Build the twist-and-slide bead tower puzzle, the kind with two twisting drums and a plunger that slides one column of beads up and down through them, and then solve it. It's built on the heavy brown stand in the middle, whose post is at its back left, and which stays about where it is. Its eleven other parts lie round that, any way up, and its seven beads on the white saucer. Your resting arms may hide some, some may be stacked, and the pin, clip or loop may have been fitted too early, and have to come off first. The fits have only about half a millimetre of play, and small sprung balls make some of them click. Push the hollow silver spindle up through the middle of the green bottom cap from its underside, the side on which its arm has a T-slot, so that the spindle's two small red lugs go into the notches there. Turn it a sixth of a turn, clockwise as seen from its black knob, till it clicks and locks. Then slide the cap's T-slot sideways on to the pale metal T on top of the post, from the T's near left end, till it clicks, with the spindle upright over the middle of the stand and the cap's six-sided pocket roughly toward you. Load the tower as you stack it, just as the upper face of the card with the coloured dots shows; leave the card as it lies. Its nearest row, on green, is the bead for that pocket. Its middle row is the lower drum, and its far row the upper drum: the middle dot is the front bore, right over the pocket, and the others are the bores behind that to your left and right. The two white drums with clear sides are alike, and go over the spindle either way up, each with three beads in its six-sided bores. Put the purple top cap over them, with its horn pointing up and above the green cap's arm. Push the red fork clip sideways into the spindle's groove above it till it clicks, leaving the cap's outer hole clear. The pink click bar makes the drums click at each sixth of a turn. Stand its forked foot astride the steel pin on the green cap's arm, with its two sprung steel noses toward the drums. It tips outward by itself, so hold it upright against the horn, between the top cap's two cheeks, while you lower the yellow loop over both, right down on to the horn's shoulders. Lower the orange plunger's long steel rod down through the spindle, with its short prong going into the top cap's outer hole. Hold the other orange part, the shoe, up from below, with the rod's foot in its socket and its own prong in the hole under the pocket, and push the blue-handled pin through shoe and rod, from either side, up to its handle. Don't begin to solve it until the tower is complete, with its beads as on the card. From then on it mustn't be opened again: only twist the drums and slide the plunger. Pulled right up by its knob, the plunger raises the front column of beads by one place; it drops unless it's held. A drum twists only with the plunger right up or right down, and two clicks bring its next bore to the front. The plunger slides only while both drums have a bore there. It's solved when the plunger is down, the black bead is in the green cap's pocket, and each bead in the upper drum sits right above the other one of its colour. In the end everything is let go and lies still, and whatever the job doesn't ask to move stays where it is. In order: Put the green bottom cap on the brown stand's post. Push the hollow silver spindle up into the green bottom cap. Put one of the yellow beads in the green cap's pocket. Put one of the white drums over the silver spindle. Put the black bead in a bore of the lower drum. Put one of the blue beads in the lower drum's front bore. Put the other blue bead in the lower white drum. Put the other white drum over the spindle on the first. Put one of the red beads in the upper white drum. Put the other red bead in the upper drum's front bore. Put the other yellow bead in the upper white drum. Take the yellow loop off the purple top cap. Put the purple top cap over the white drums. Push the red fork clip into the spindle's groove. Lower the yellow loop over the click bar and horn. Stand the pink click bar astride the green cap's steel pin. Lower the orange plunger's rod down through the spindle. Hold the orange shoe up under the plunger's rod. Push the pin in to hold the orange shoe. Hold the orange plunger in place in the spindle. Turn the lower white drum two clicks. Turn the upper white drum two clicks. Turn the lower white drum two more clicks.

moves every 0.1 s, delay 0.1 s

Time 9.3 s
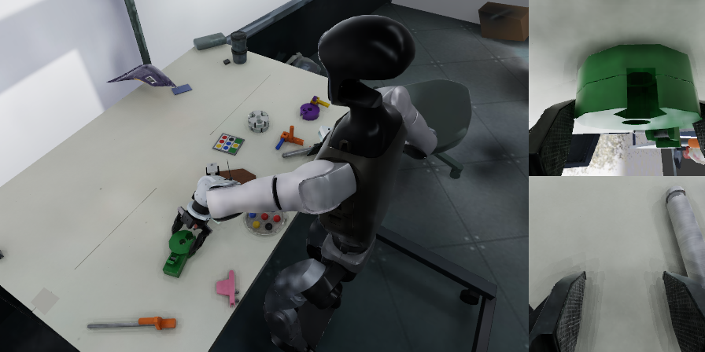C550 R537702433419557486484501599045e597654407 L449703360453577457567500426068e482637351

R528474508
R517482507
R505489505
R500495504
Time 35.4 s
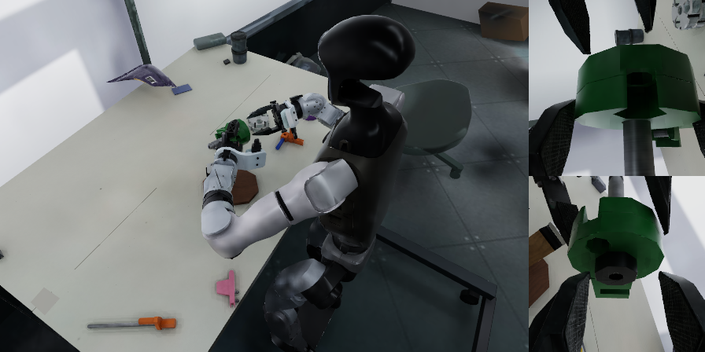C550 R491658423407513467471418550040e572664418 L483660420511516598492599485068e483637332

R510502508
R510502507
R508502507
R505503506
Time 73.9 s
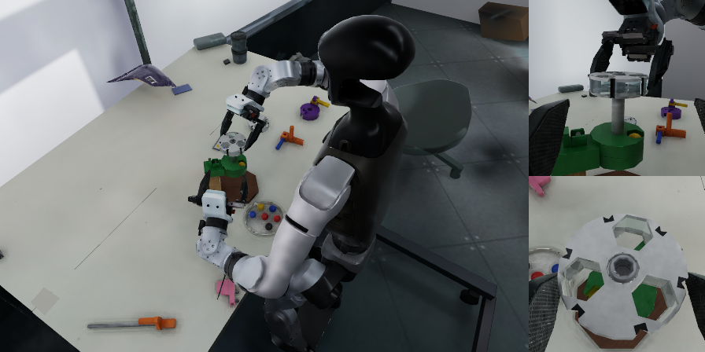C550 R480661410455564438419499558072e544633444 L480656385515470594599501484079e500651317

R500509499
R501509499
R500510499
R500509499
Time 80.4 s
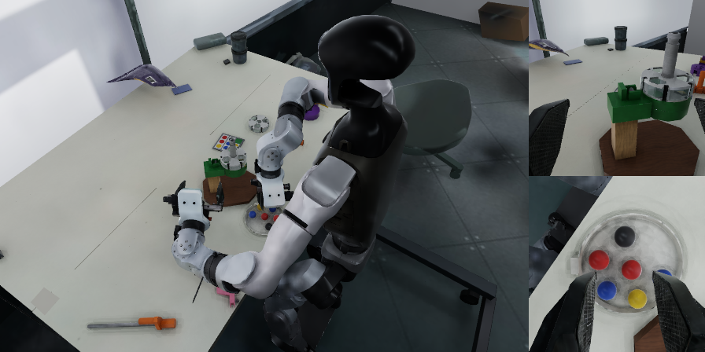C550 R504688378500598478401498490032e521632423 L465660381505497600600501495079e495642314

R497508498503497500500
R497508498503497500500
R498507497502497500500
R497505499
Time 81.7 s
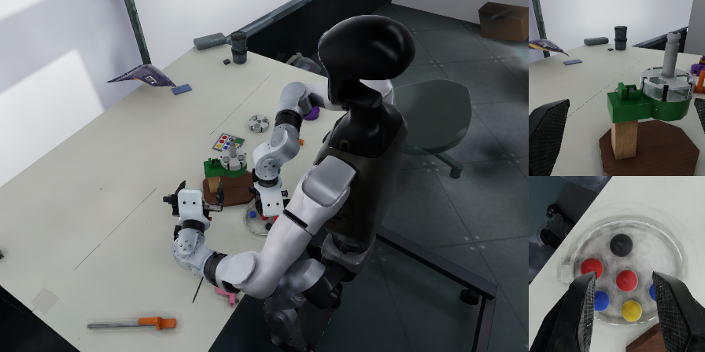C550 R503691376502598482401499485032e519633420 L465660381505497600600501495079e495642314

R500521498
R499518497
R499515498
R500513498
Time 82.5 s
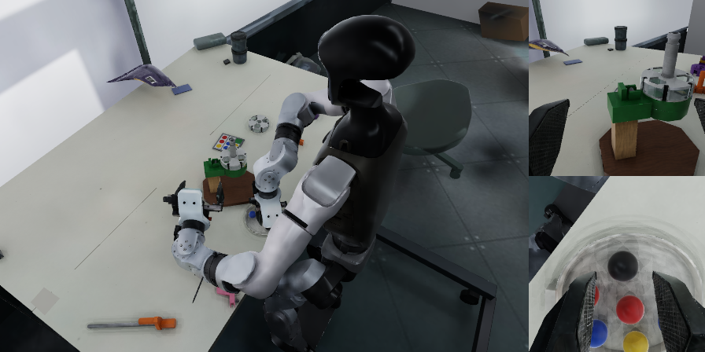C550 R503701375502598483401500485032e521639417 L465660381505497600600501495079e495642314

R501509498
R501506499
R501503499
R501501499
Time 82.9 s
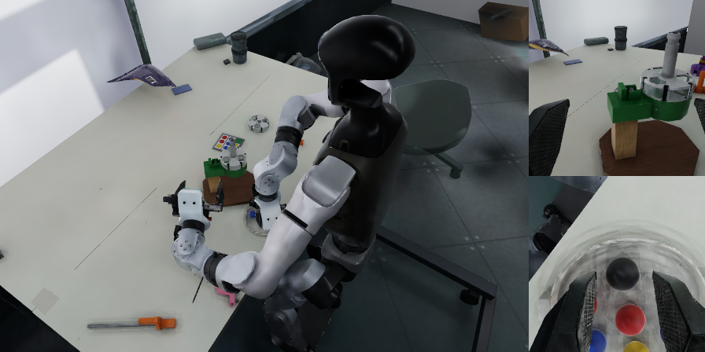C550 R503704375502598483401499485032e521640416 L465660381505497600600501495079e495642314

R501501499
R502501499499500499480
R502501499499500499480
R502501499500500499490
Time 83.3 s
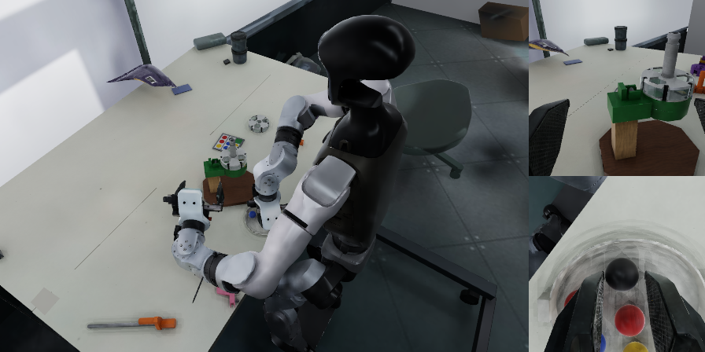C550 R503704375502598482401499485021e521640416 L465660381505497600600501495079e495642314

R501501500500500500493
R501501500500500500493
R501501500500500500493
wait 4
R500482502500502500490
R498464505500503501490
R494448510499508502504
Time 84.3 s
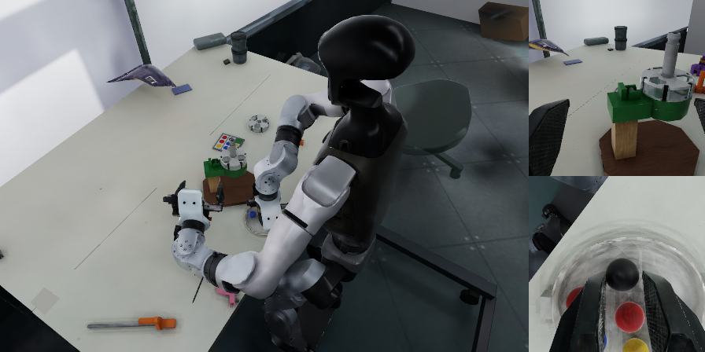C550 R503703375501599483401499485020e521639416 L465660381505497600600501495079e495642314

R492443516498513503500
R491443522498515504490
R489443524497514504490
R488446528497514503504
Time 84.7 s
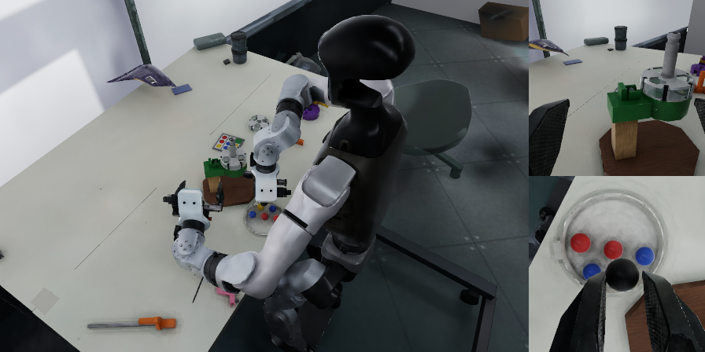C550 R500685381495598483400495499020e520630423 L465660381505497600600501495079e495642314

R487447531497514503500
R487450534496513503490
R486452536495513503490
R484456538494513502504
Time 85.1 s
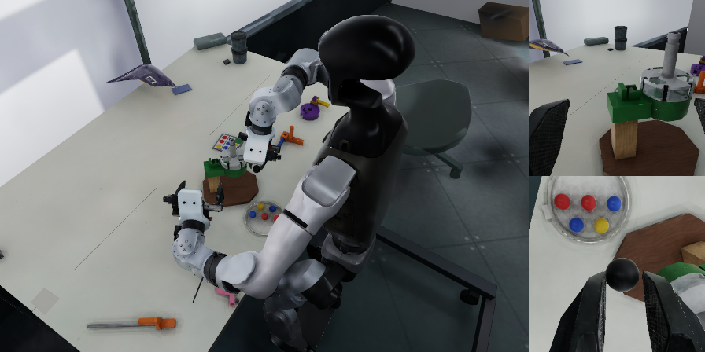C550 R495667394488598483402491517020e524618432 L465660381505497600600501495079e495642314

R482459541493513502500
R480471540492513501490
R478482537492512502490
R479489531493511502504
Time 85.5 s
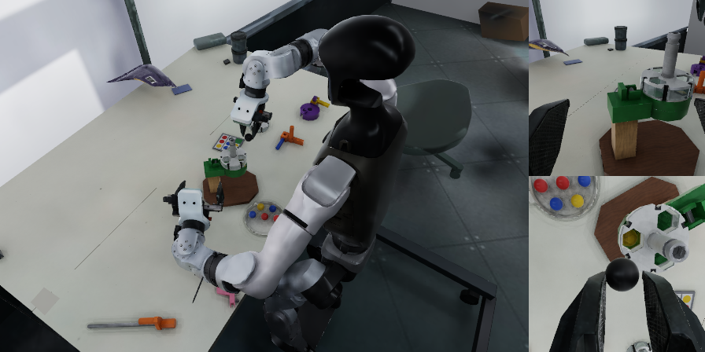C550 R489654410483596477407493536020e533611440 L465660381505498600600501495079e495642314

R479505522492510501500
R480518513491509501490
R480523508491508501490
R485510506495506503504
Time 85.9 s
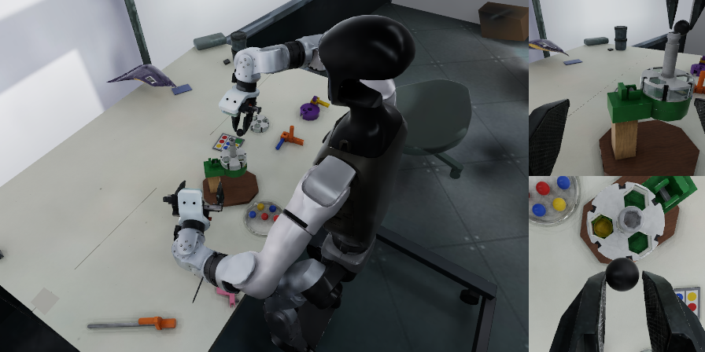C550 R484659417483593469412500547020e533615441 L465660381505498600600501495079e495642314

R488507502497504504500
R491508499497502503490
R491509497497502502490
R491506497498501503504
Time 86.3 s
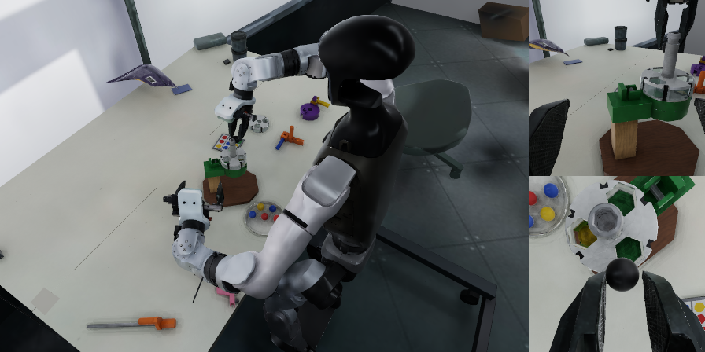C550 R481665417481592465414501550020e532620440 L465660381505498600600501495079e495642314

R492504498498502503500
R494500500499501503490
R495499500
R495500499500500502504
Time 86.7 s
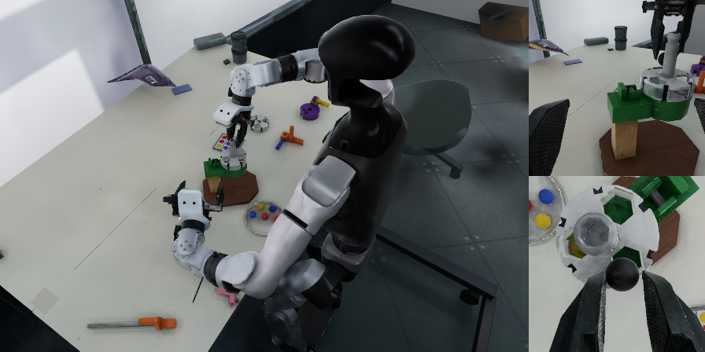C550 R480668416480591464414502551020e532622439 L465660381505498600600501495079e495642314

R495501499
R494502498500500502490
R495501500
R496499501500501502504
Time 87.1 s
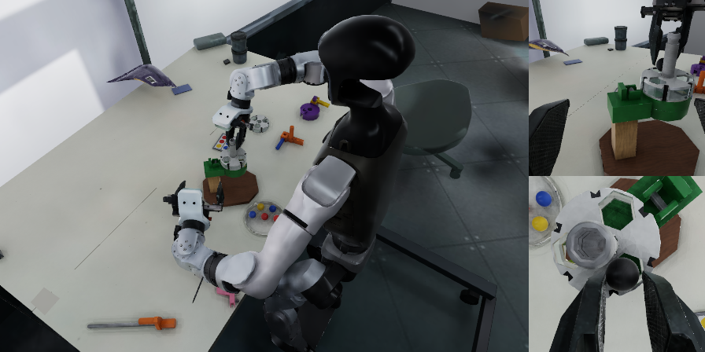C550 R479670415480591463414502551020e531623439 L465660381505498600600501495079e495642314

R497497501
R497496501500501501490
R498495500
R498495500500500501504
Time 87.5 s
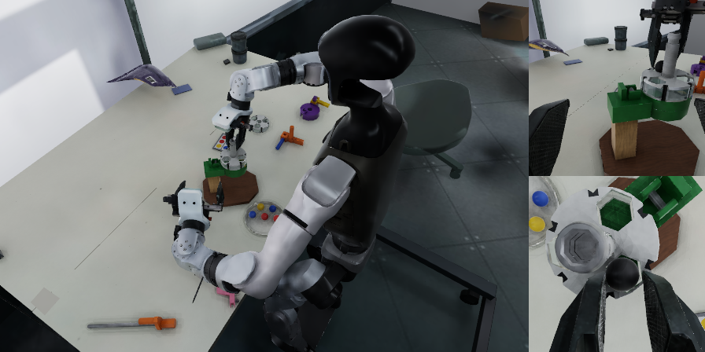C550 R479671415479591463414501552020e531624439 L465660381505498600600501495079e495642314

R497495500
R497496500500500501490
R498497501
R499499500500500501504
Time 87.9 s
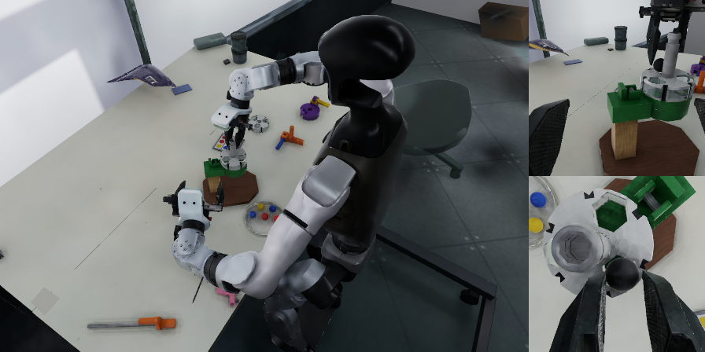C550 R478670415478591464415500552020e531623439 L465660381505498600600501495079e495642314

hold
R500499500500500500490
hold
R500500501500500500504
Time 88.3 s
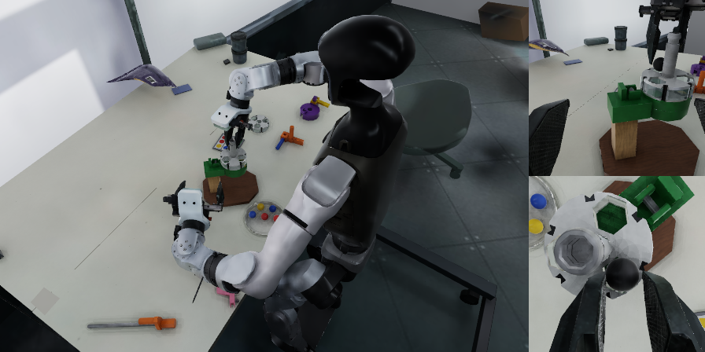C550 R478669415478591464415500552020e531623439 L465660381505498600600501495079e495642314

hold
R500501500500500500490
R502501500500500500514
R503501500500500500508
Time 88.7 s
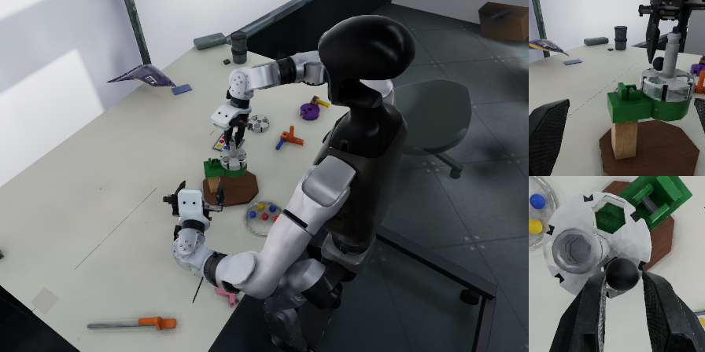C550 R478669415478590464415500552021e531623439 L465660381505498600600501495079e495642314

R503501499
R502501499
R502496500
R503492501
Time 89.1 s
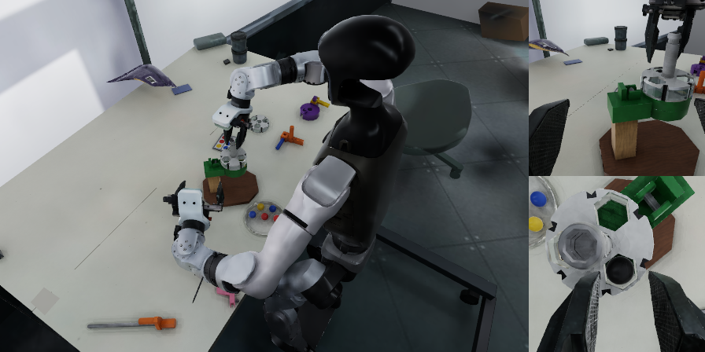C550 R479669416478591464414499552027e532623439 L465660381505498600600501495079e495642314

R504480504500500499504
R505470506
R518473500500504496500
R531482491501507491500
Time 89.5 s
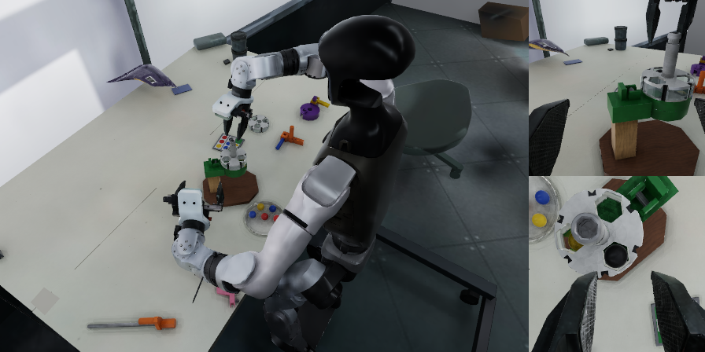C550 R479663418477591465415498552031e532619440 L465660381505498600600501495079e495642314

R533489487501507490500
R532499485502507492500
R534509485502507493500
R538514483501507493500
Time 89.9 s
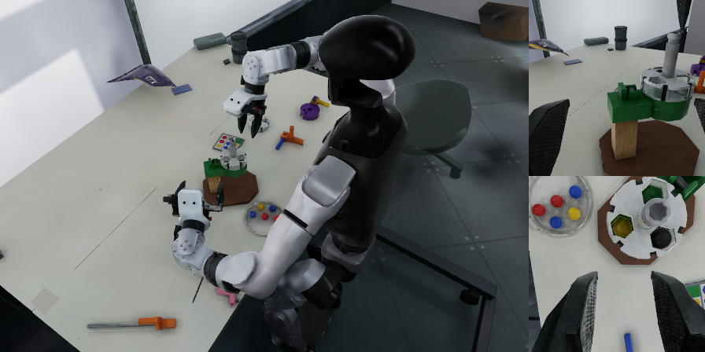C550 R491658414483593468420506560031e535616442 L465660381505498600600501495079e495642314

R525509490501505496500
R520511490501503498500
R519516488501503499500
R526526481500502498500
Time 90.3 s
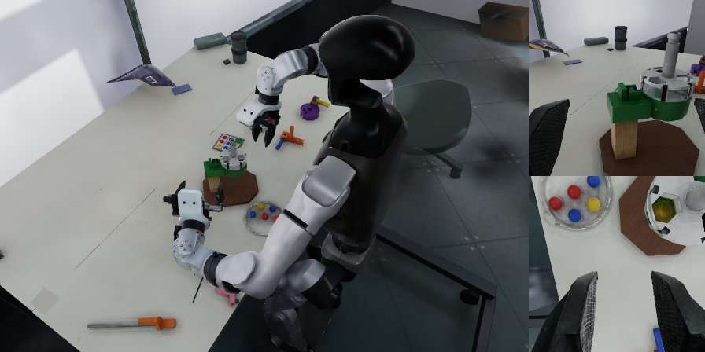C550 R498662411484595472424506565031e536620443 L465660381505498600600501495079e495642314

R526530478
R522526480499501498500
R516527480500500500500e503510500
R513531480500500501500e502508500
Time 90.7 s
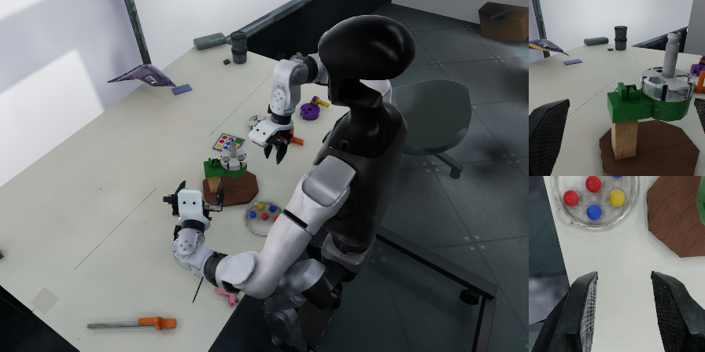C550 R506672404484595473426506567031e538627443 L465660381505498600600501495079e495642314

R514535479500500501500
R511526484
R508522486499499501500
R503519488
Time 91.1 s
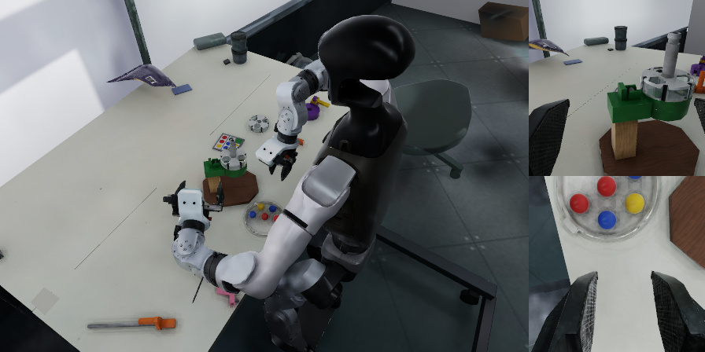C550 R509681398481595474426504567031e538631442 L465660381505498600600501495079e495642314

R501519488500499502500e497510495
R501516491e497506496
R502515493500500501500
R502512493
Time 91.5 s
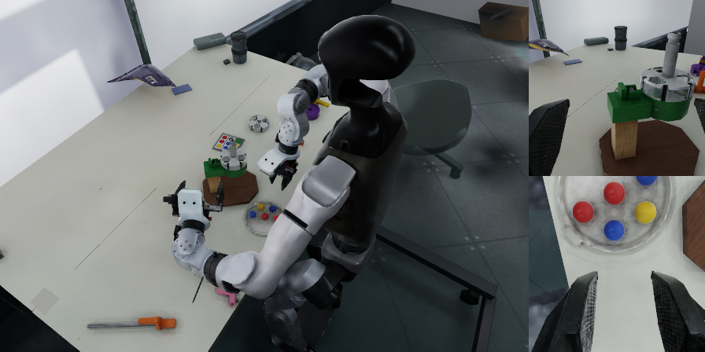C550 R509686395479594474425502567031e537634441 L465660381505498600600501495079e495642314

R503511494500499501500
R503510494
R503510493
R503510493
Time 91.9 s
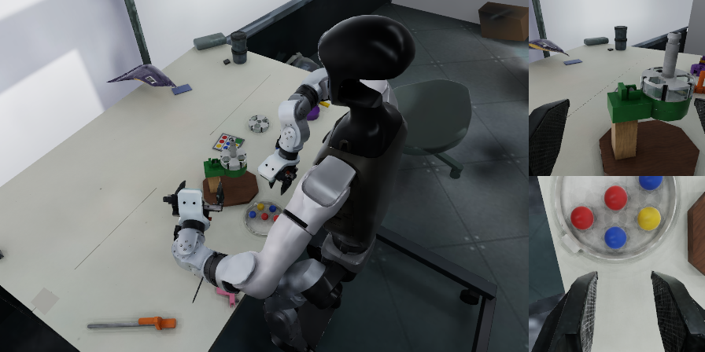C550 R508690394477594474425500566031e537636439 L465660381505498600600501495079e495642314

R503508495
R503505497
R504503497
R504503497
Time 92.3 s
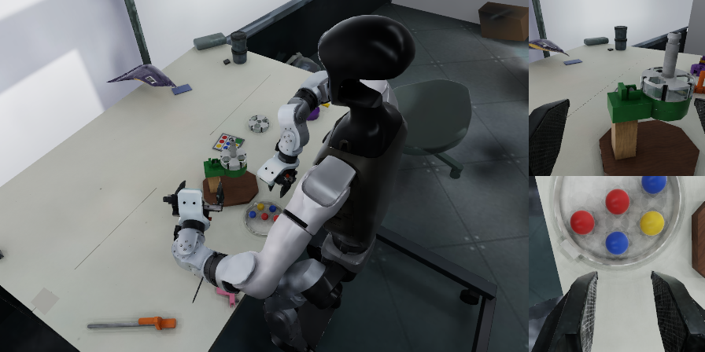C550 R508691393477594475425500566031e537637438 L465660381505498600600501495079e495642314

R505502497
R505502497
R504502498
R502501499
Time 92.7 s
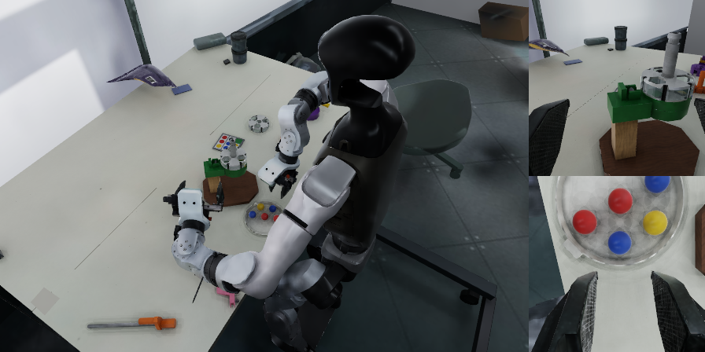C550 R508692392477594474425500566031e537638438 L465660381505498600600501495079e495642314

hold
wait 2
R498509497
R496517494
R494520495
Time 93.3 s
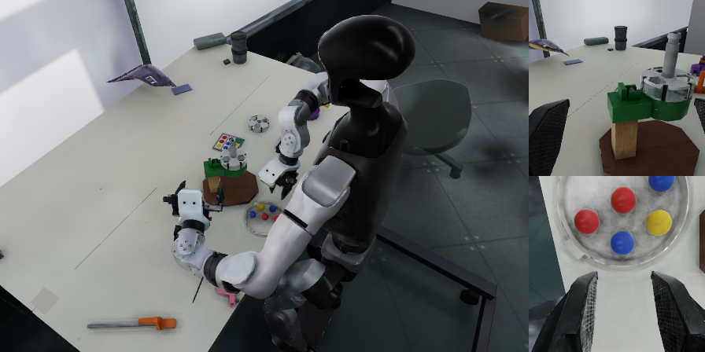C550 R509694391478594474425501566031e537639438 L465660381505498600600501495079e495642314

R494517498
R495514499
R496512498
R497510499
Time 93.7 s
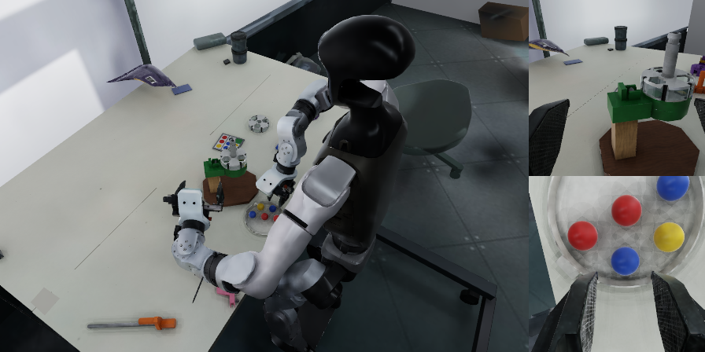C550 R507699390478594474425500566031e536642435 L465660381505498600600501495079e495642314

R498508499
R498508499
R498508498
R498508499
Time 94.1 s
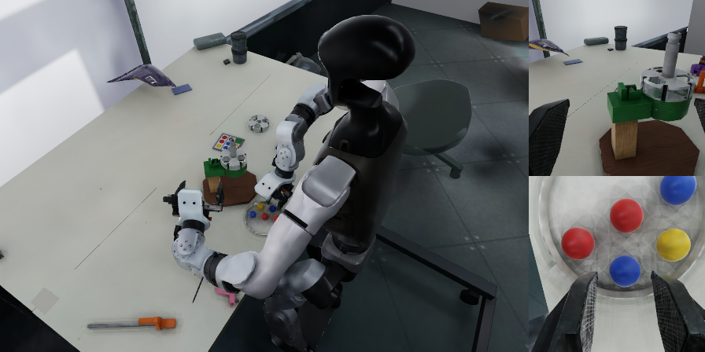C550 R506702389478594474425500566031e536643434 L465660381505498600600501495079e495642314

R499506500
R499503500
hold
hold
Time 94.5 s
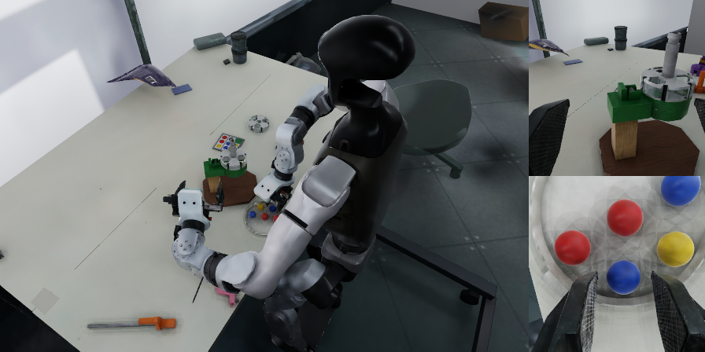C550 R506704389477594474425500566031e535644433 L465660381505498600600501495079e495642314

R500500500500500501482
R500500500500500501482
R501500500500500500490
R500500500500500500493
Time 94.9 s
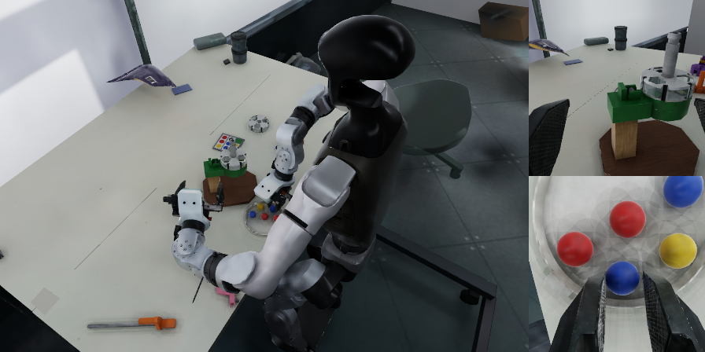C550 R506704389477594474425500566020e535644434 L465660381505498600600501495079e495642314

R500500500500500500493
R500500500500500500493
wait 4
R499481502500501501490
R498461504499503502490
R494445509496506503490
R490440514494508505490
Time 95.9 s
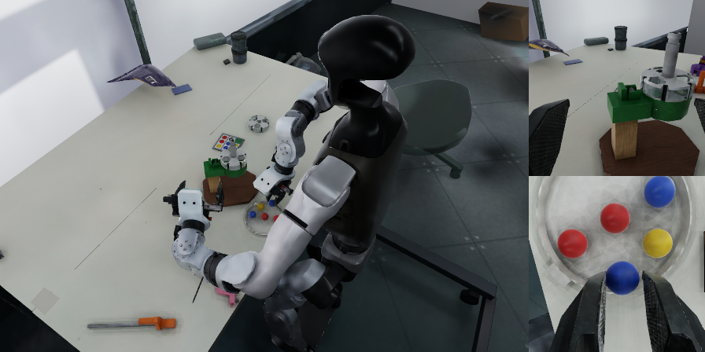C550 R505699390475594475426498567020e535642435 L465660381505498600600501495079e495642314

R485440521493510506504
R483442523493510506500
R476447527492512507490
R472451529491513508490
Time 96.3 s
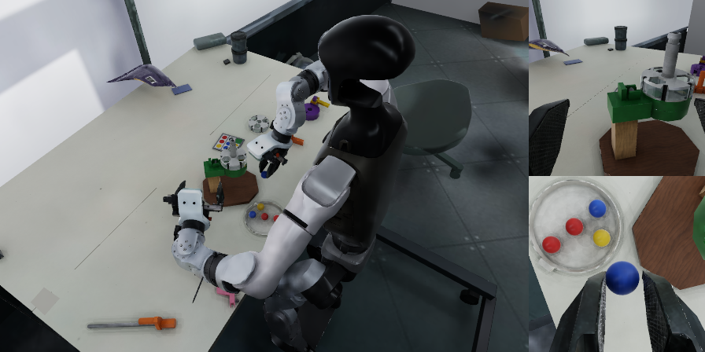C550 R499676400464590474437497577020e539630443 L465660381505498600600501495079e495642314

R470468522492512508490
R473484513494510507504
R477494507496508506500
R481496506497507505490
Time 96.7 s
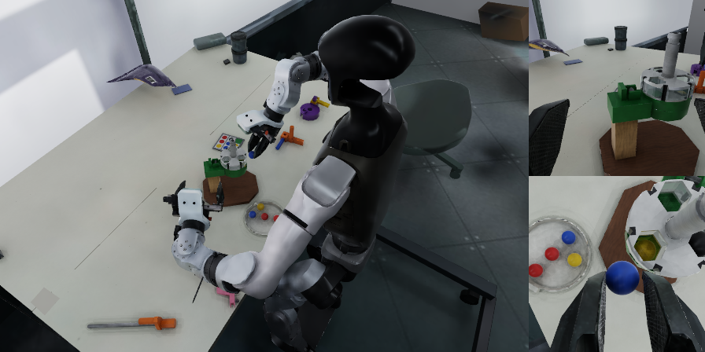C550 R492667406455585472446499584020e542625445 L465660381505498600600501495079e495642314

R483496506498505504490
R487499503498503503504
R490502502499502502500
R493504500499502501490
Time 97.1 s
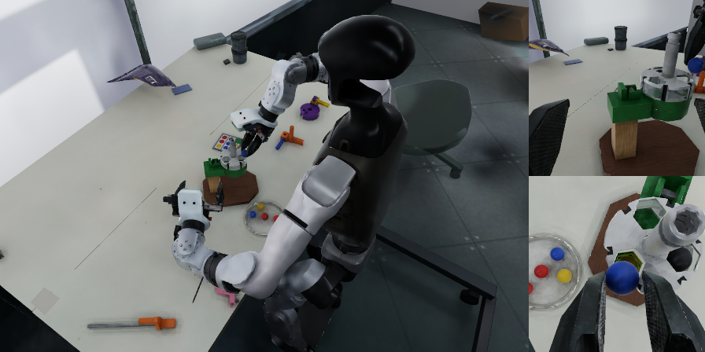C550 R487667408451583472451500587020e541627445 L465660381505498600600500495079e495642314

R493505500
R494504500
R495501502500501502504e498507498
R497499502500501501490e500506498
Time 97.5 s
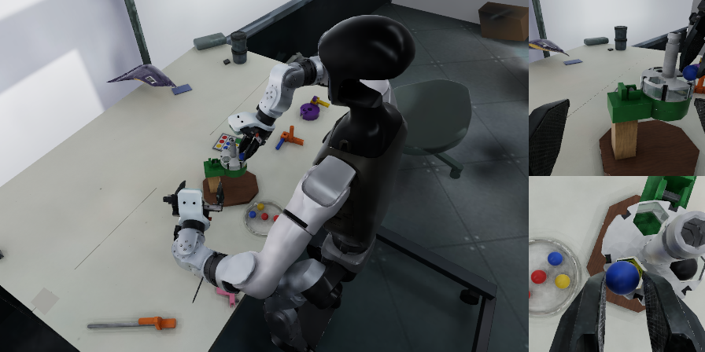C550 R486670407451582472452501587020e540628444 L465660381505498600600500495079e495642314

R498498502500500501493
R498498502500500501494
R498498502500501501493
R498498501
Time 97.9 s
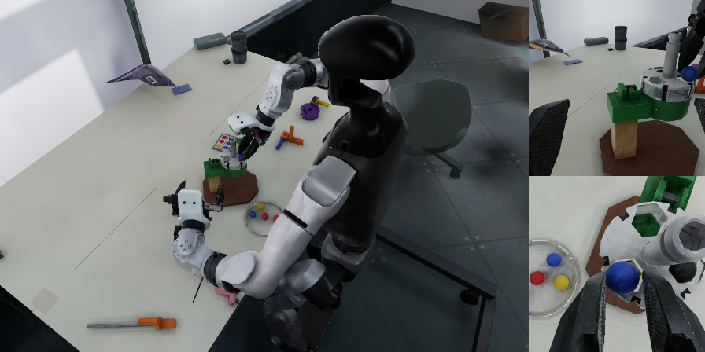C550 R485670407450582472451500587020e540630443 L465660381505498600600500495079e495642314

R499498501
hold
hold
hold
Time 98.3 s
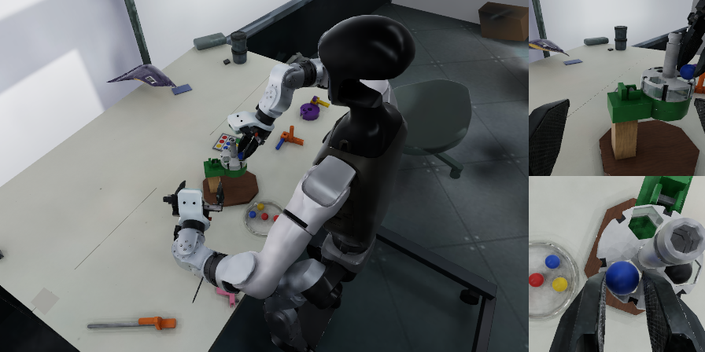C550 R485669407449582472452500588020e540630443 L465660381505498600600500495079e495642314

hold
R500500500500500500514 L506507501495505504460
R500500500500500500508 L512514502489509507460
L517519502484513510466
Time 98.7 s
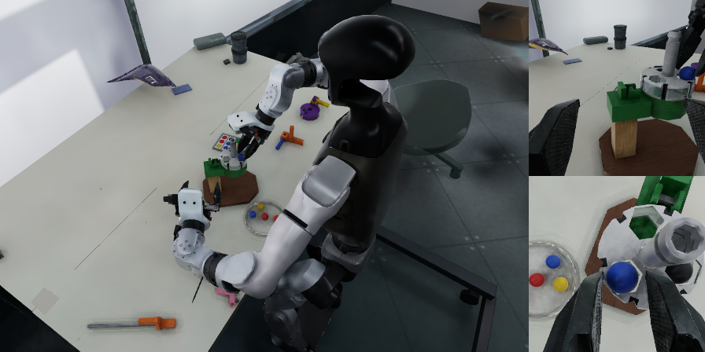C550 R485669407450582472452500588026e540630443 L466661381508500600600502492056e495642314

L518519501483513510485
R502494501 L518517502483514510494
R505487503 L517517502484513510500
R508480504 L516516502484513510500
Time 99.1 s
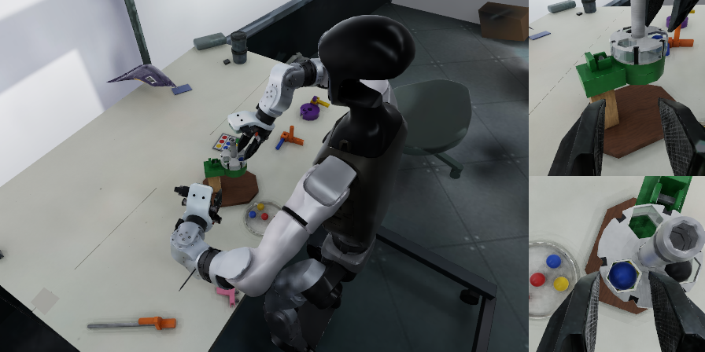C550 R485669408450582472452501588028e541629444 L472667382522522595596511475031e493638314

R509476504 L516515501483513510500
R513481514 L514513501484512509500
R516488526498500501500 L513512501486511508500
R514493529498500502500 L510511501489509506500
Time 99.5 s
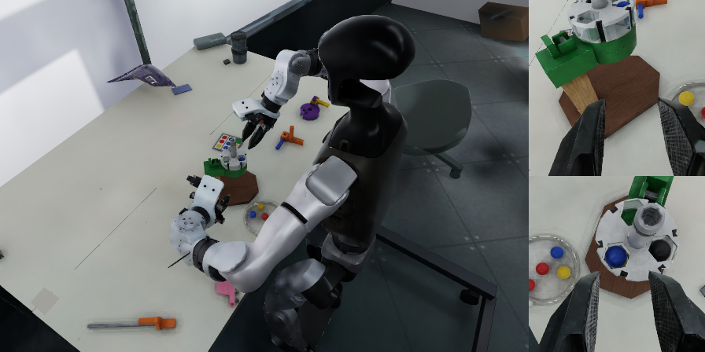C550 R488662410449582473453500588028e543625446 L476671382531540586590516460031e491634315

R515497530 L509510500489508507500
R517499530502498501500 L508509500489508507500
R519500531504498500500 L508508500489508507500
R510499518503498501500 L509510501487510508500
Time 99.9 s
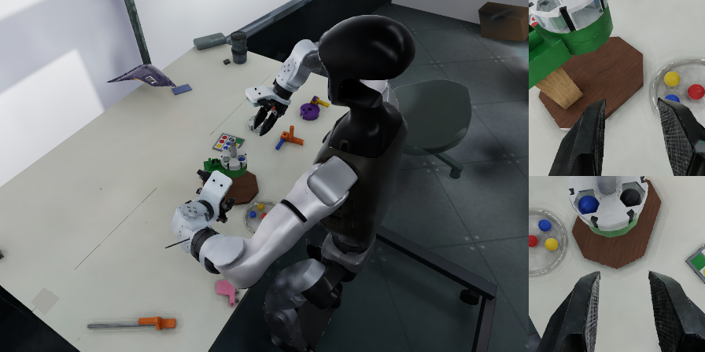C550 R496662423450582472454502589028e556623449 L480675382537556575583517447031e489632316

R503499507 L510512500485511509500
L512514500484513510500
L512516499483513510500
L512517500483513510500
